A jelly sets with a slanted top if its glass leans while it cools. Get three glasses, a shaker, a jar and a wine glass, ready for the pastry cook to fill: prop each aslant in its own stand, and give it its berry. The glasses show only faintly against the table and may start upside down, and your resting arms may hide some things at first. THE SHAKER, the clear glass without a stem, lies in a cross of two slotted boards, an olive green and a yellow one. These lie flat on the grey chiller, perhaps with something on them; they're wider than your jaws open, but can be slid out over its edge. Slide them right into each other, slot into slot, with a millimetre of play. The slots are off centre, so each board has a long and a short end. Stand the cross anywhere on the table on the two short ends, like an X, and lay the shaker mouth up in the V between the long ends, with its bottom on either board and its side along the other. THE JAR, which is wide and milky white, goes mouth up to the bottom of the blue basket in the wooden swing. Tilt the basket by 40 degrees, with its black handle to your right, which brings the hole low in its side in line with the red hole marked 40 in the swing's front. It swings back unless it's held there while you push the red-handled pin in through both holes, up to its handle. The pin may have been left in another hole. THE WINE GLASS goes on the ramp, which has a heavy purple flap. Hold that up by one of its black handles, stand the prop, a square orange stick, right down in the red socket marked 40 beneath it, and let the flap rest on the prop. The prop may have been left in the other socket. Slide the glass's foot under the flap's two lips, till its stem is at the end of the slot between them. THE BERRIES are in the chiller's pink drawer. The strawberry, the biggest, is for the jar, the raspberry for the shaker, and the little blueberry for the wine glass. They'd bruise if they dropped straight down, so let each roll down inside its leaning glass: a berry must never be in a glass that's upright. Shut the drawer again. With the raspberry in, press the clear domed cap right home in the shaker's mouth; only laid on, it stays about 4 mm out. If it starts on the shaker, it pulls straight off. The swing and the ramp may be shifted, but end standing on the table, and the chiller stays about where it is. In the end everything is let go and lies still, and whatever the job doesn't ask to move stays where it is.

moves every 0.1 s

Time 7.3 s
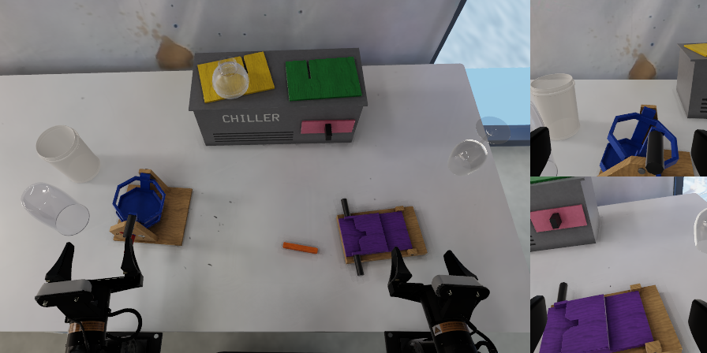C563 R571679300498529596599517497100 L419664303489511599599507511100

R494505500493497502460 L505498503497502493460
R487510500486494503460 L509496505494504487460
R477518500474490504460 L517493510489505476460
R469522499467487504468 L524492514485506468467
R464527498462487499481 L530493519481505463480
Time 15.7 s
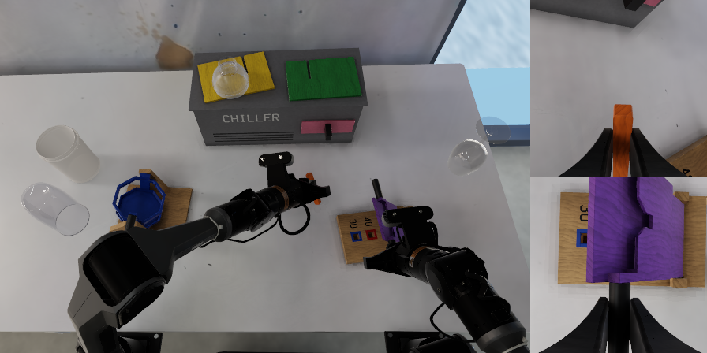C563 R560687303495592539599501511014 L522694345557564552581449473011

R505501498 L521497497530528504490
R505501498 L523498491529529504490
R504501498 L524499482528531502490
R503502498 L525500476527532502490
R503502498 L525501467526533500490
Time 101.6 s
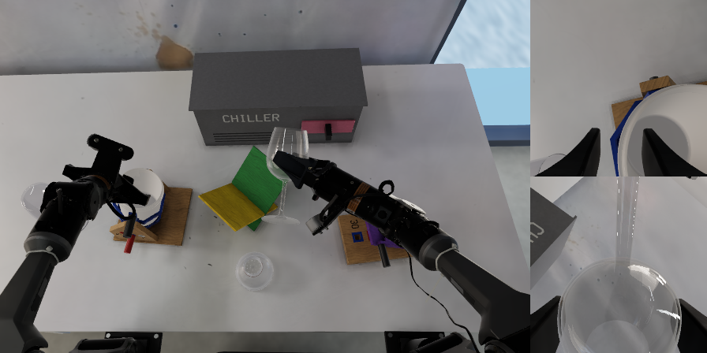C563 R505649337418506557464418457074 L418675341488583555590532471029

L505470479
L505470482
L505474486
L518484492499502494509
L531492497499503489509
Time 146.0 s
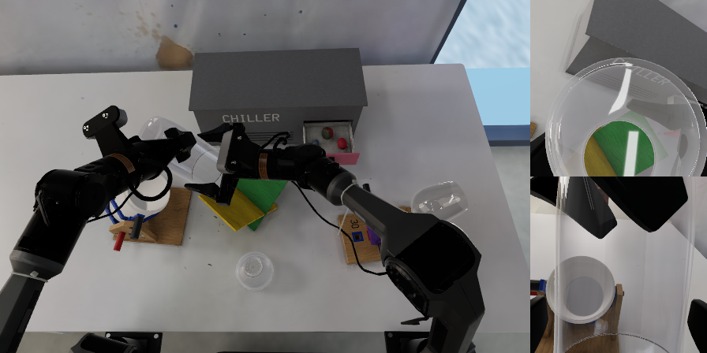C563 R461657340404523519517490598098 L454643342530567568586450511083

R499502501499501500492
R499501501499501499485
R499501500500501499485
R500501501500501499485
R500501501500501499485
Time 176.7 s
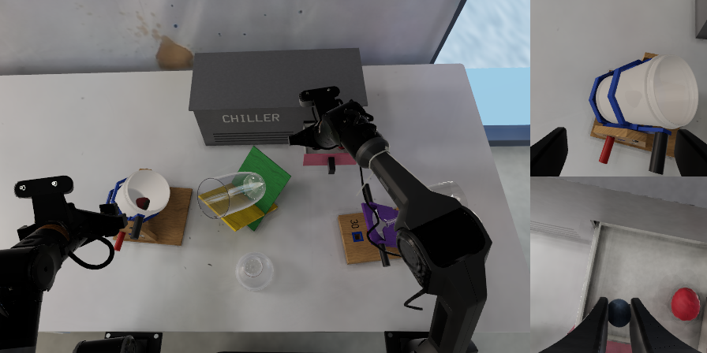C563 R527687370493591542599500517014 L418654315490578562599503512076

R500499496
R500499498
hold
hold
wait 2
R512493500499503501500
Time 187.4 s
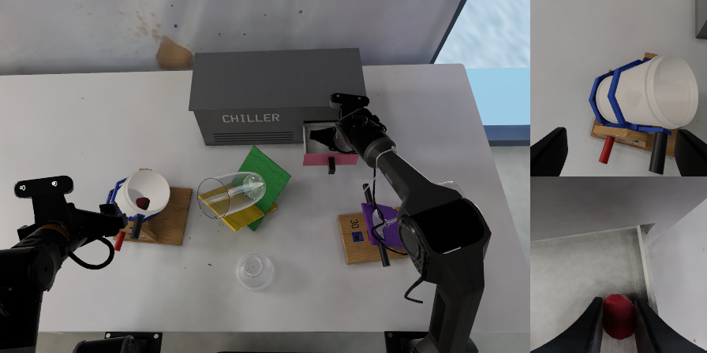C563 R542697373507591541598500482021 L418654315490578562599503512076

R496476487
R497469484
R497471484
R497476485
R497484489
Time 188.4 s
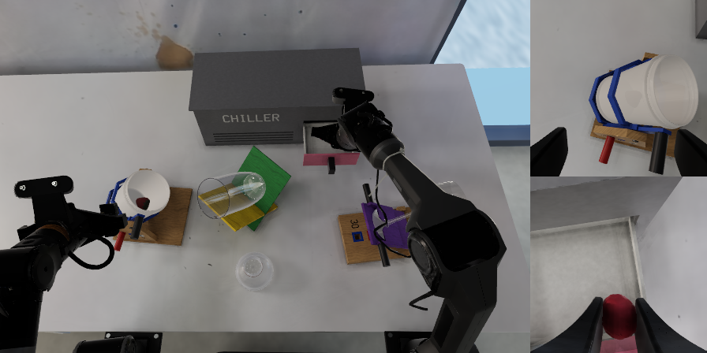C563 R542688369508591541598499482021 L418654315490578562599503512076

R497495496
R498496498
R499498499
hold
hold
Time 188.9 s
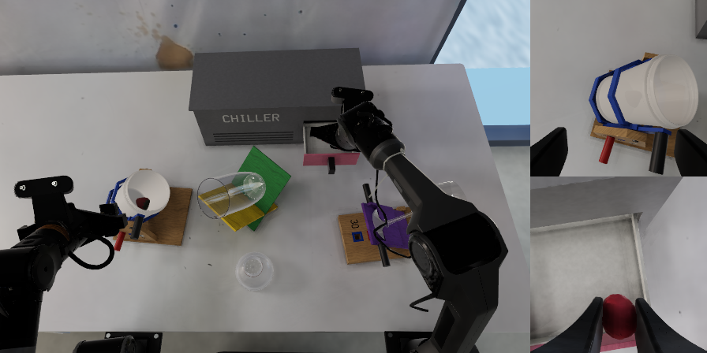C563 R542687368508591541598500482021 L418654315490578562599503512076

hold
R498487501500499500500
R496475501500497499500
R484458497501490498500
R473448492501483496500
R456458486501473494500
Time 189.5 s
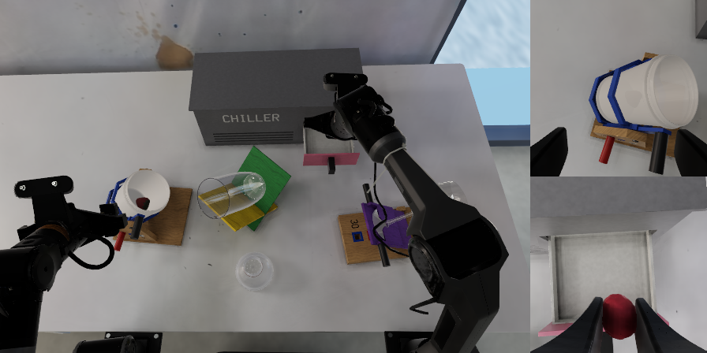C563 R535673368504590543600498495021 L418654315490578562599503512076

R445473483501466492500
R439486480502461491500
R437490478503460490500
R438491475504460490500
R439491473504461490500
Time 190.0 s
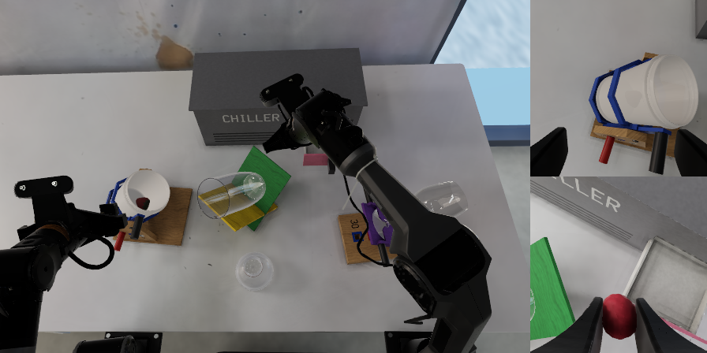C563 R510664359490588546587485547021 L418654315490578562599503512076

R441492470505461490500
R442493468506461490500
R443494464506461490500
R444494462507461490500
R446494458507461491500
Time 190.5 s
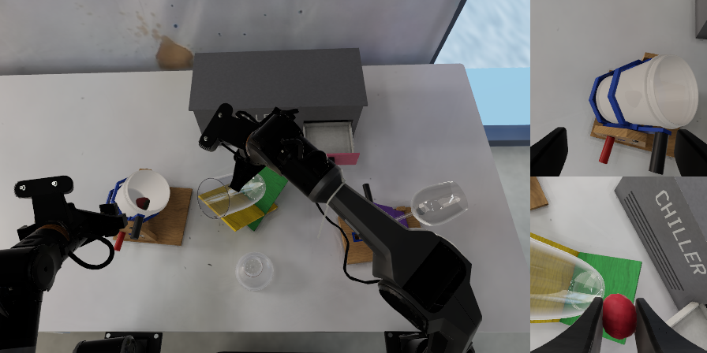C563 R488658346476586545551472581021 L418654315490578562599503512076

R448494456508462491500
R451495453509462491500
R452495451510462491500
R461517458506468491500
R469538465503474490500
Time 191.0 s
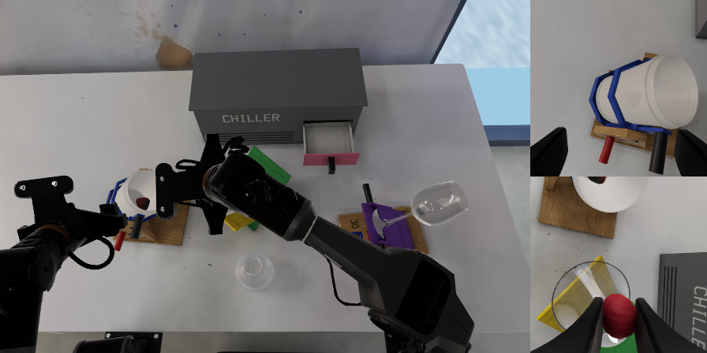C563 R467655325463585538494457590021 L418654315490578562599503512076

R481547479500484491500
R489546489499491493500
R495530497499497496500
R497517501
R497509503
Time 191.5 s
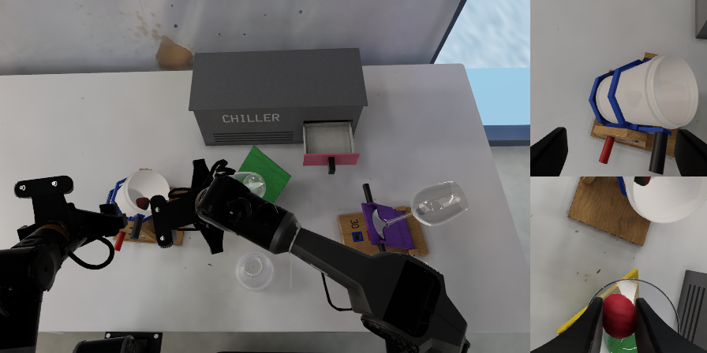C563 R464666320466588533481459589021 L418654315490578562599503512076

R497508503
R497508503
R497508503
R498507502
R499505501
R500503501
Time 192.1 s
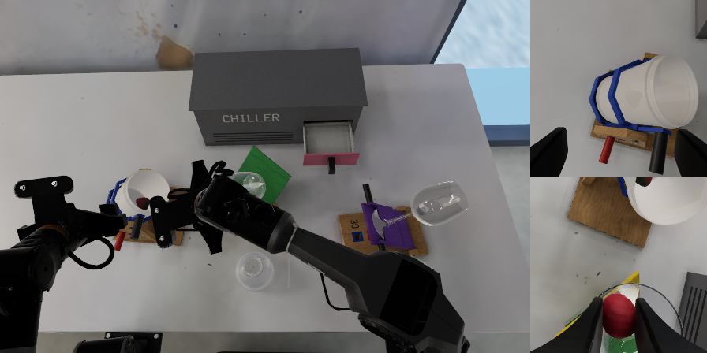C563 R463668320465588533481459589021 L418654315490578562599503512076

hold
hold
hold
R503506505
R505511508
R506515510
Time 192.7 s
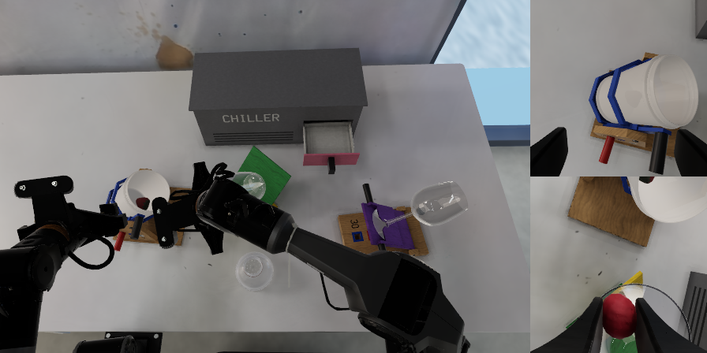C563 R464671321466588533482460590021 L418654315490578562599503512076

R506516512500501500500
R505514511
R504513509
R503509506
R501504504
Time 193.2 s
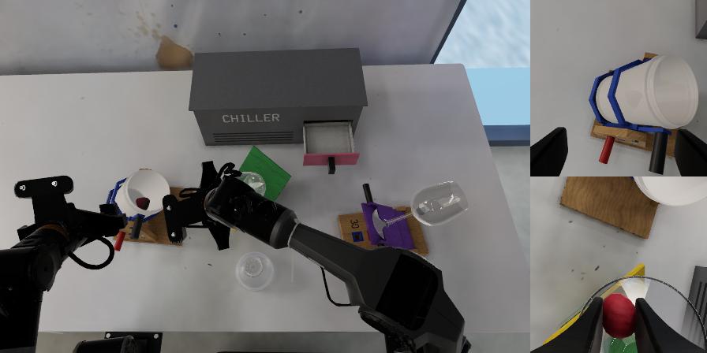C563 R466677324467588533483459590021 L418654315490578562599503512076

R501501502500500500510
R501500501500500500510
R500499501500500500506
hold
hold
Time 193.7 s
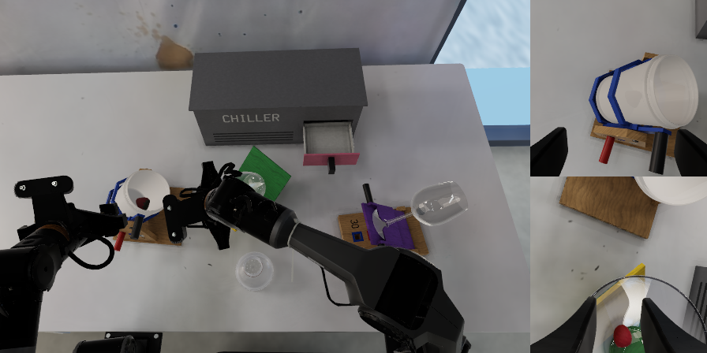C563 R466677324467588533482459590030 L418654315490578562599503512076

hold
hold
hold
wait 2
R496489493
R493480486 L501500500
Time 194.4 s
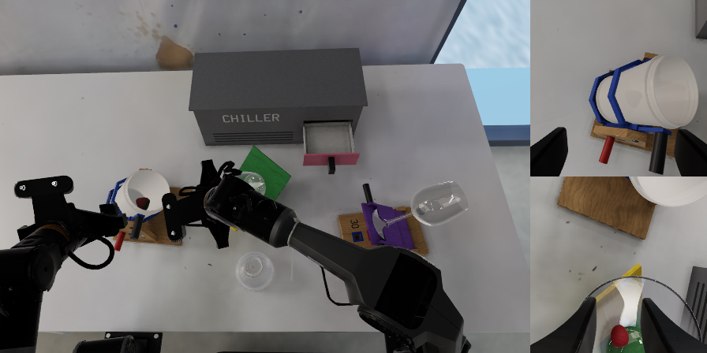C563 R465675325466588534483459590030 L418654315490578562599503512076

R498470480499500500510 L513506497497505500500
R505464477499501500510 L524513494495508501500
R527456479500505501505 L542523488491513502500
R546448483500509503500 L553532484488515502500
R559463502500521506500 L560536481486517503500
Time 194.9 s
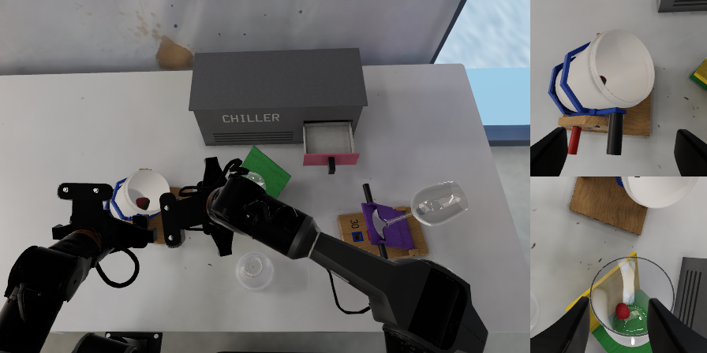C563 R472659318465587535489459590039 L434660312500582557600504493076

R564483519498531508500 L563539480485518503500
R564504535497539511500 L566540480484519504500
R561513541498542513500 L567541480484520504500
R559515538500542516500 L568540480484521505500
R560515535501542517500 L570538481485521503500
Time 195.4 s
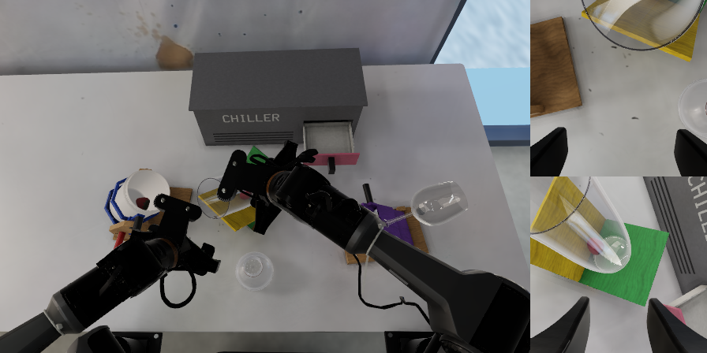C563 R498662331476584548543465583039 L461677304508593535592507462076

R562516529501541519500 L572534482486521501500
R564517525502541520500 L571532483487520500500
R565519517502540521500 L557525486490516500500
R565521512502539522500 L543518490492512500500
R560527511502537522500 L524509494496507500500
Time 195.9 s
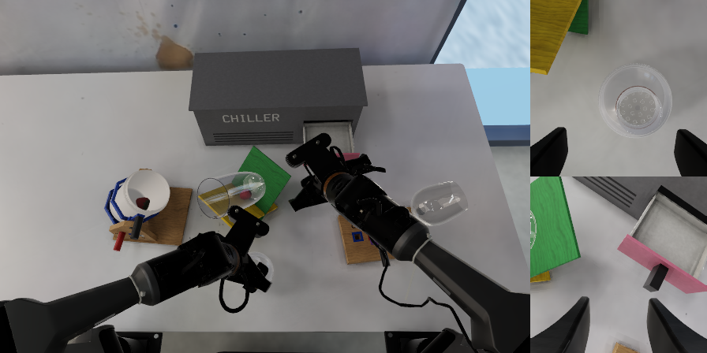C563 R525671339487579560589482543039 L484689298511598518581501442075

R555532513503536522500 L512503497498504500500
R531541525503525517500 L505500499
R510547535503516512500 L503500500
R495542532501506507500 L503500499
R491536522499501504500 L502500499
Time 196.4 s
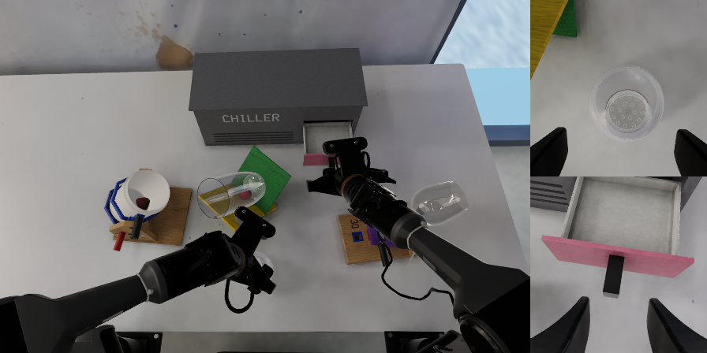C563 R535688349493576565599499513039 L486689298512598517580501440075

R494520510 L502500499
R496507505
R498500503
R498499502
hold
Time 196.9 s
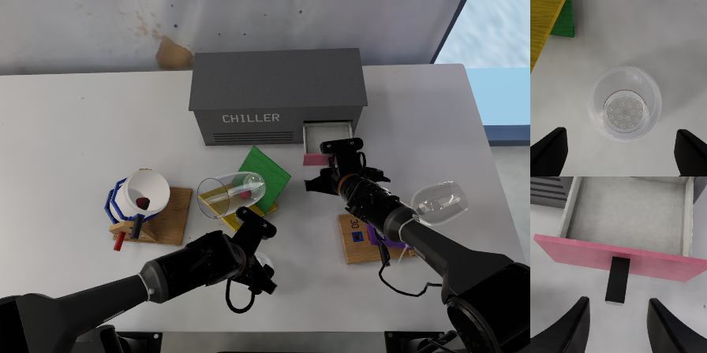C563 R535691351492576564599500513039 L486689298512598516580500440075

hold
hold
hold
hold
hold
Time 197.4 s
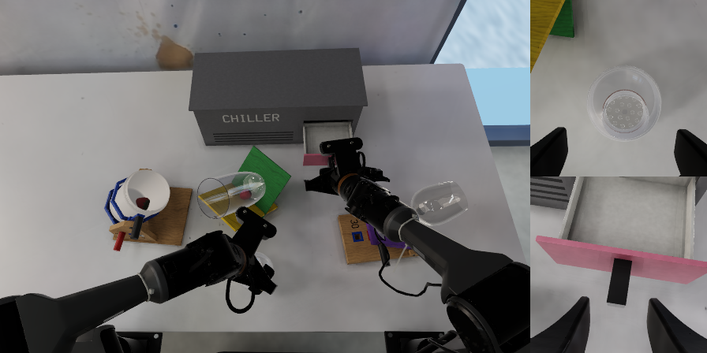C563 R534691351491576564599500514039 L486689298512598516580500440075

R499506506 L502510501
R498511512 L505520501
R498514520 L505527503
R498514524 L502530504500499500500
R499508532 L500525504
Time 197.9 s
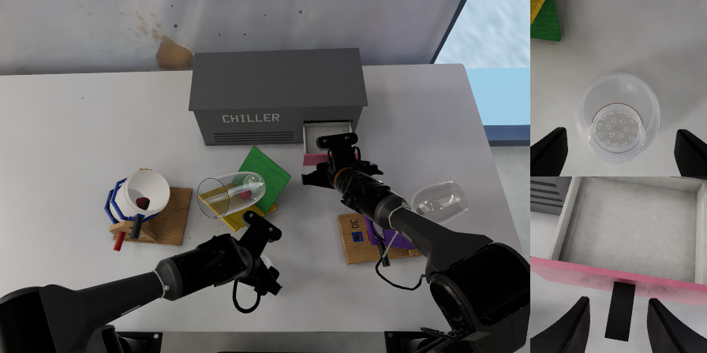C563 R533696358491576564599500514039 L489697298513598516579499439075

R500503538501501500500 L499521504
R501499542 L498513503
R501498543 L496508502
R501498539 L495504502500499501492
R501498534 L494503502500499501492
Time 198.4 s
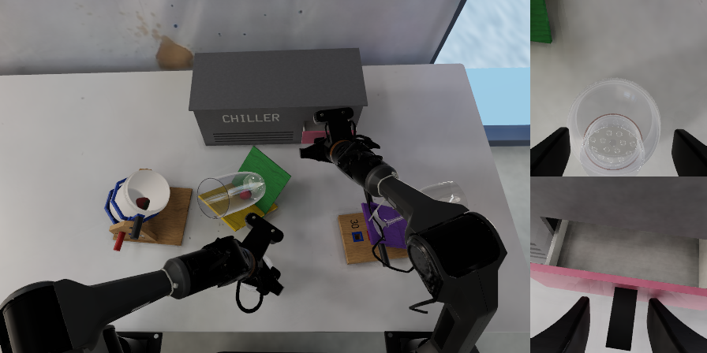C563 R533696375491575565599501513039 L490700299514598516579499439070

R501499524 L494503502500499501485
R502499517 L495503501500499501485
R502499513 L496502500500499501485
R501499512 L497501501500500501485
R501499507 L498501501500500500485
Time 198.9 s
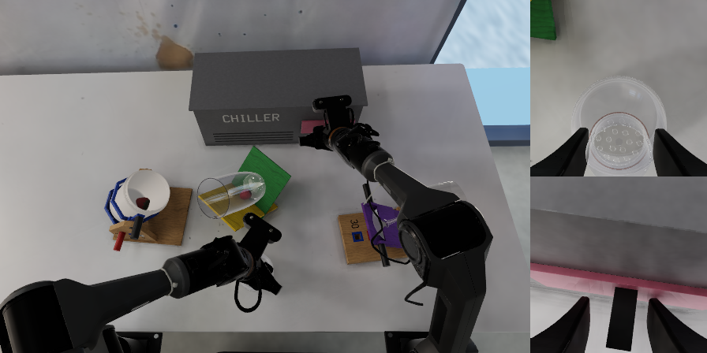C563 R533697382491576564599500513039 L489701299513598516580499440043

R501498505 L499500500500500500485
R501493498 L500500500500500500485
R500489491502498500500 L500500500500500500492
R501483483 L500488499500500500492
R502477476 L499475499500500500492
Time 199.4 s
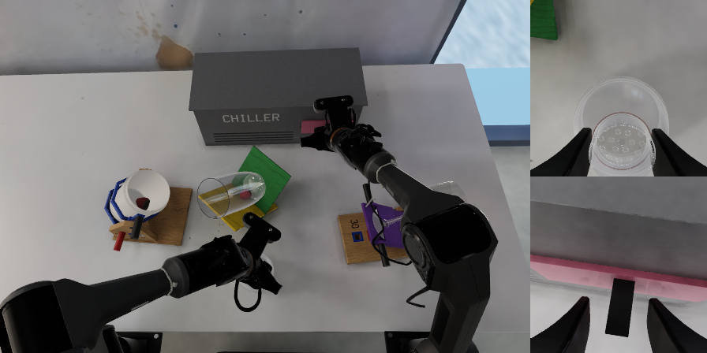C563 R534694379491576564599500513039 L489700299513598516580499440040

R502479477 L499467499
R501483481 L501462500
R500491486 L501473500
R500496490 L502483499
R500499493 L502491499
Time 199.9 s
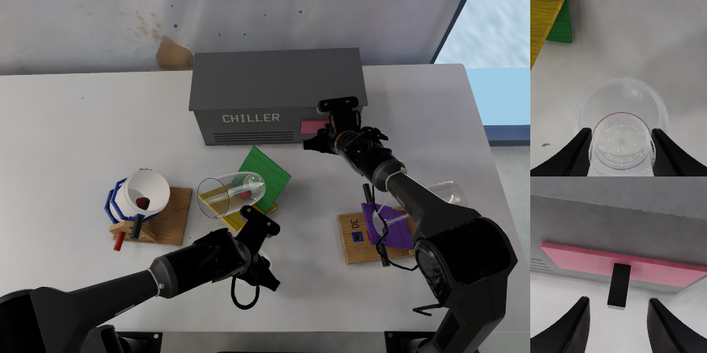C563 R534689375490575566599500514039 L488692299511598516580501440040

R500499494 L502493499
R500499494 L503493499
R500499495 L503493499
R501500496 L502494499
R501500498 L502496499
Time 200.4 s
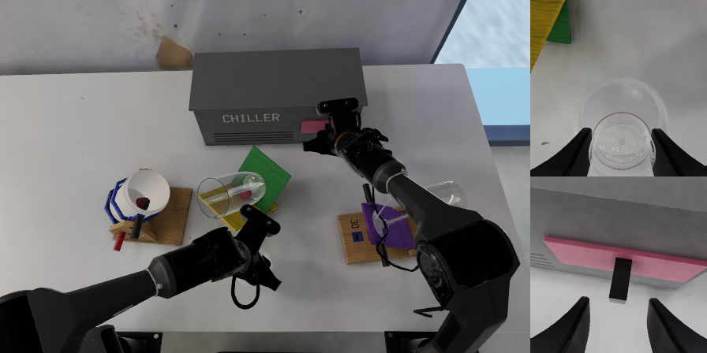C563 R534689374491575565599500514039 L488690299512598516580500440040

L501498500
hold
hold
hold
R493498494495504504540 L493488499501497498490
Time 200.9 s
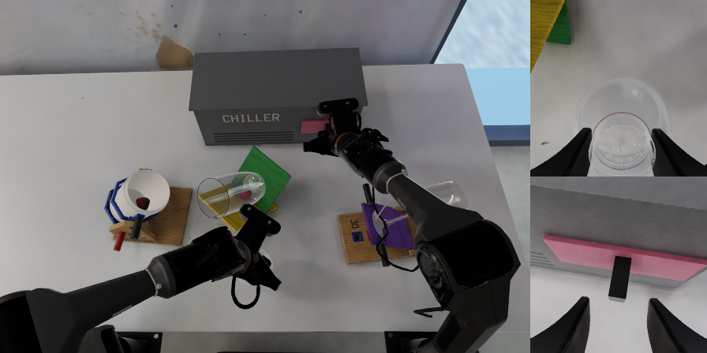C563 R534689373491576564599500514046 L488690299513598516580499440040

R486497489491508509540 L486477498501494496490
R473493479484514516540 L471459495501488492490
R464488474480518521527 L458449491500484490490
R458486469476521524515 L451447491500478485490
R457487467475522525505 L450450492500474482490
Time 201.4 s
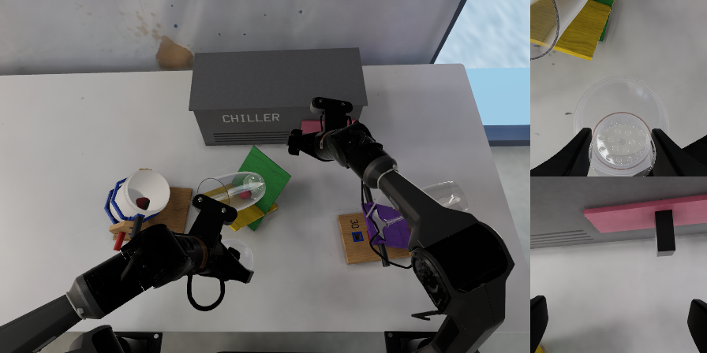C563 R524687365486586550598520494098 L477672298523595522588490453040

R456488465474522525500 L458459499501471479490
R457490465473522525500 L465466505502470478490
R456491466473522525500 L470470509504470477490
R455492466472522525500 L472471510506470477490
R455492466472521524500 L477476516508470476490
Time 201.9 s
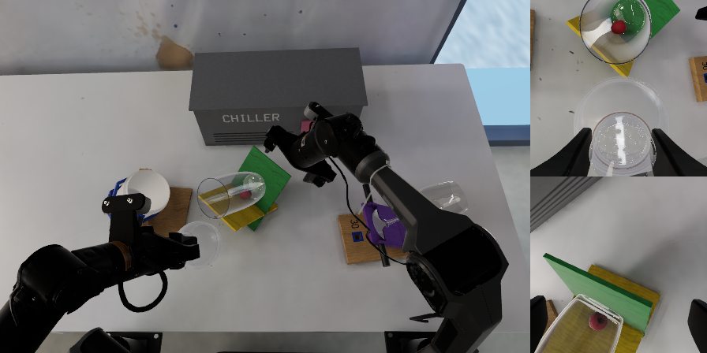C563 R506680350464590524575543450099 L460654300539582542591459494040

R455492466472521524500 L482482523510470475490
R456491467473521524500 L490501537511472476490
R457491469473521524500 L496517548512474478490
R466494474478517519500 L503521543510482485490
R474493481484513514500 L507520534506489490490
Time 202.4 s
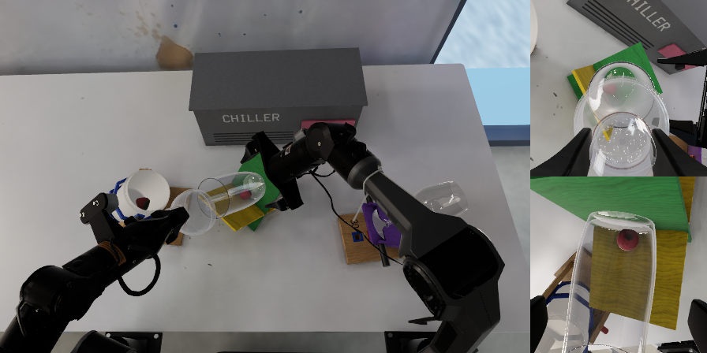C563 R491677338444583506547538420099 L456655312542563565575436514040

R484494492492508508500 L506512520503495496490
R492496499497505505500 L503507511502498499490
R496498502499503503500 L501504505
R498499503 L500504504
R498499503 L500505504
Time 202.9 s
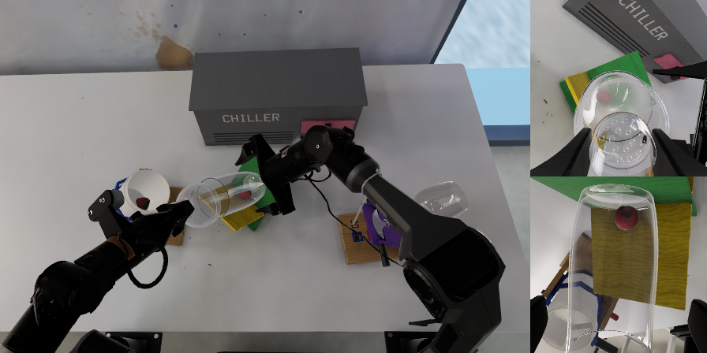C563 R487676335439579504540535415099 L458657315542560568571432516040

R499499503 L500504504
R499500503 L500503503
R500500502 L500502502
hold
hold
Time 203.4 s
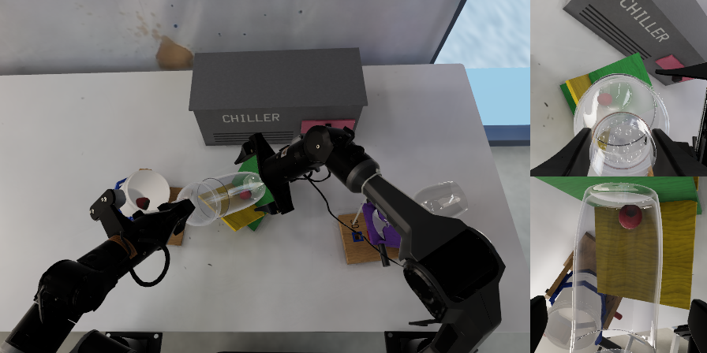C563 R486676336438578505538536415099 L458658316541560569572432516040

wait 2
R494507502500500499500
R489514503499501498500
R484521504499502498500
R480525504
R482523505 L501504503
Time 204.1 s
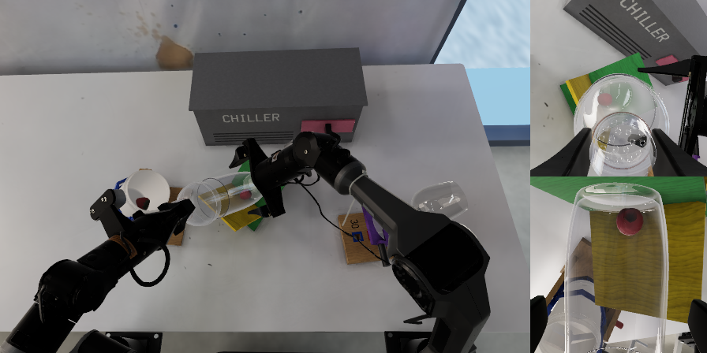C563 R482682336439579505537534414099 L458658317541560569572432516040

R484520505 L502507507499501499490
R487515504 L503509509
R488512504 L504509510499502498490
R491507503 L503506507
R494503502 L501502504
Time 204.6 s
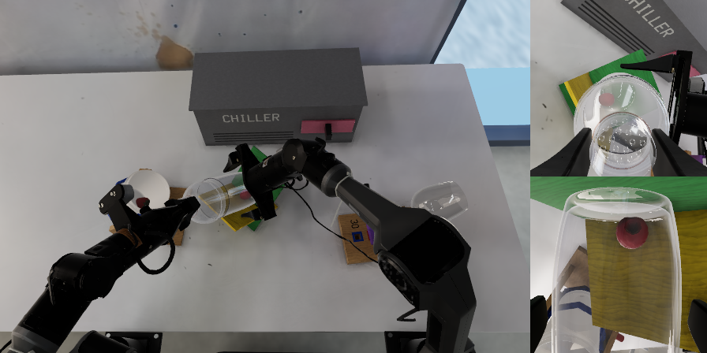C563 R478688337440580506537534413099 L459662319543561566572432515040

R496500502500500500492
R496500502500500500492
R497500501500500500485
R498501501500499500485
R498502501500499500486
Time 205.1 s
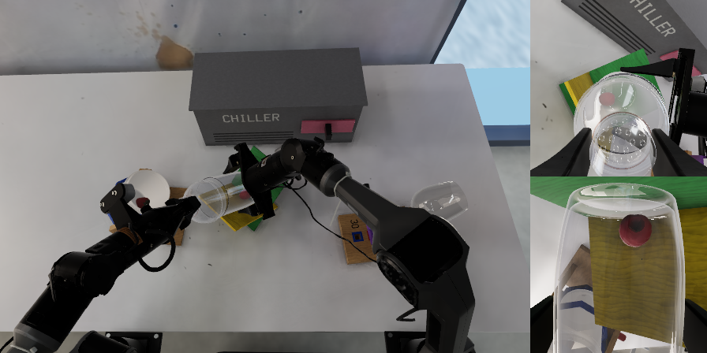C563 R478687337440580506537534413084 L459662320543561566572432516040

R499501501500499500489
R500501500500499500492
R500501499500500500492
hold
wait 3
L500499502
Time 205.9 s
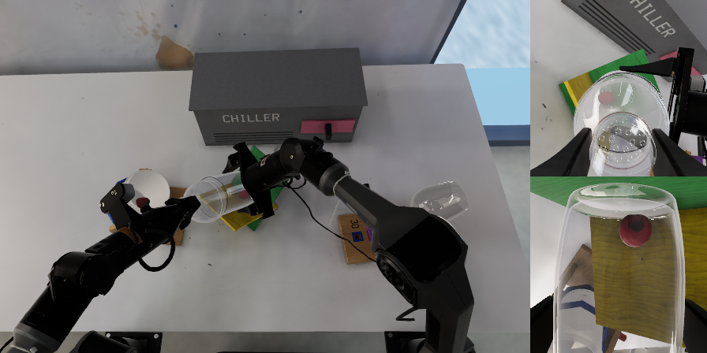C563 R477687338440579506537534414083 L459662320543561566572432516040

L500498504
L501498504
L501498503
L501497502
L501496502
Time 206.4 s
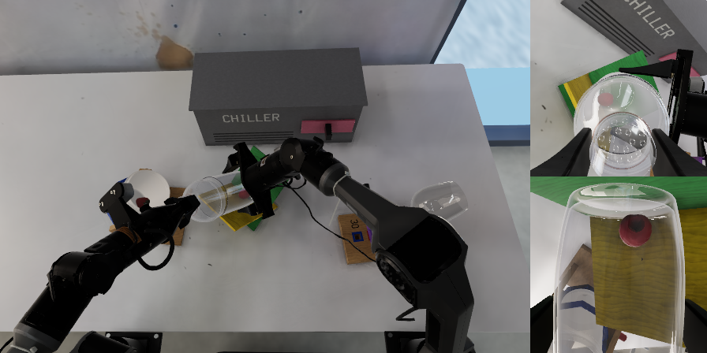C563 R477687338440579506537535414083 L459662320544561566571432516040

L501496502
L501497502
L501497501
L501498501
hold
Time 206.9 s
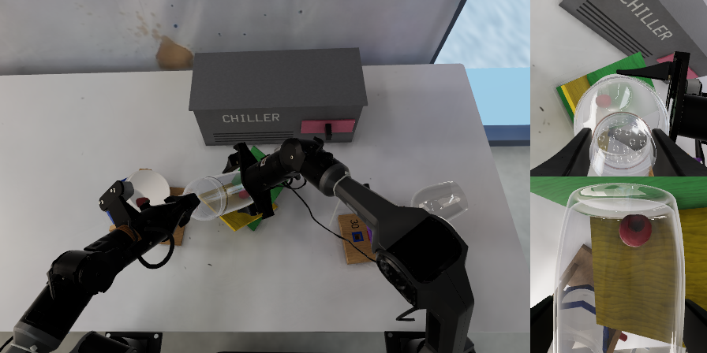C563 R477687338439579506537535414083 L459661321544560567571432515040

hold
hold
hold
hold
hold
L501502500
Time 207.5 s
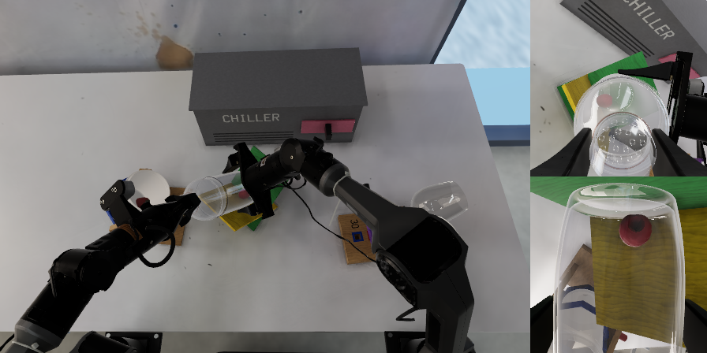C563 R477687338439579506536535414083 L459662321543561566571432516040

L503503501
L504505503
L504506504
L504506505
L504508505
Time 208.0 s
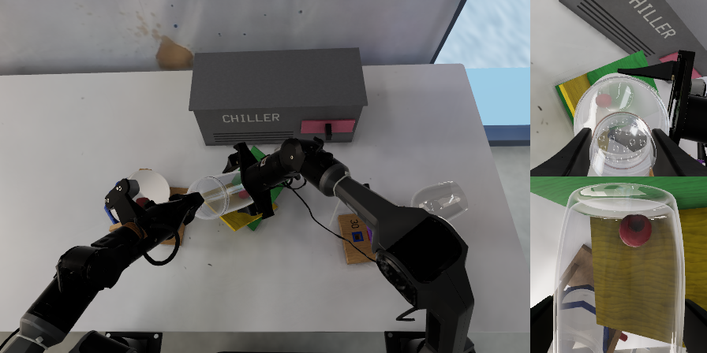C563 R477687338439579506536535414083 L461664322543562566571432517040

R496494497500499501490 L504512503500500501490
R491487495501498503490 L505515502498501501490
R487480492501497504490 L504518499497501501490
R483473489502496506490 L503520496495501501490
R478466486503495508490 L502523494494501502490
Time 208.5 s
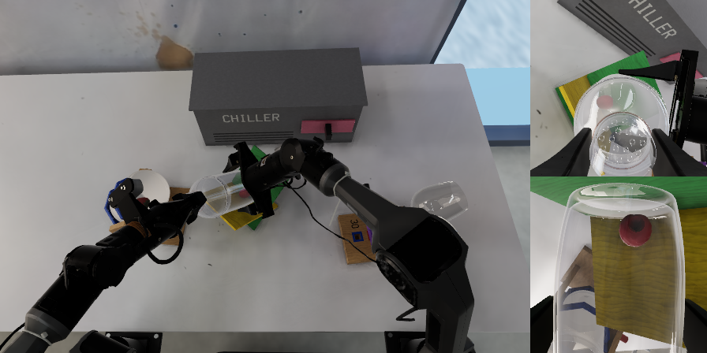C563 R477687338440580507536535414083 L461665323543561566572432515040

R473459483503495510490 L502527492492501502490
R474460483502495509490 L502526491492501502490
R475461483502495509490 L502524491492501502490
R475461482502495509490 L503524491492501502490
R475461482502495509490 L503524491492501502490
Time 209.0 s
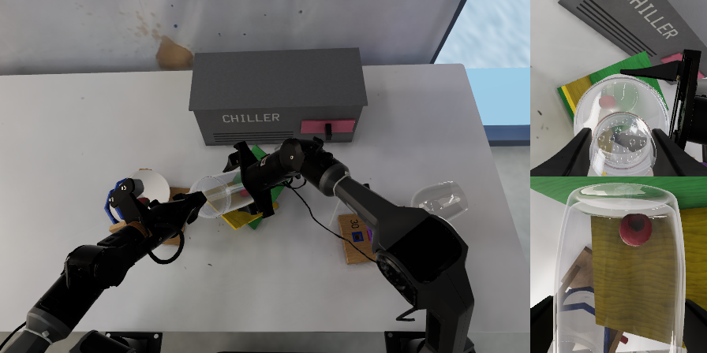C563 R478687338440580507537536414083 L461665323543561567572433515040

R474461482502495509490 L502524491492501502490
R474461482502495510490 L502524491492501502490
R474461482502495510490 L502524491492502502490
R475461482502495509490 L502524491492501501490
R475461482502495509490 L502524491492501502490
